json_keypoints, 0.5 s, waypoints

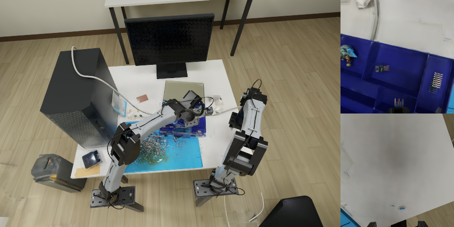R 231 -379 137, -2 0 -100, -49 -87 1, 39. L 320 -190 122, 25 -45 -86, -97 -9 -23, 9. Camera -141 -42 931, 53 -2 -85, -8 -100 -3
{"right": {"points": [232.7, -378.8, 257.0, 245.0, -353.4, 136.7, 216.2, -404.4, 137.3]}, "left": {"points": [289.8, -136.1, 225.0, 305.7, -191.1, 118.6, 333.4, -188.5, 125.2]}}

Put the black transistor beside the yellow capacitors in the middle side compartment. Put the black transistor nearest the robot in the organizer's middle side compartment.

{"right": {"points": [233.3, -380.2, 261.9, 246.4, -353.7, 141.9, 217.1, -405.5, 142.0]}, "left": {"points": [310.5, -180.7, 181.0, 329.5, -230.8, 73.0, 352.0, -228.9, 78.6]}}
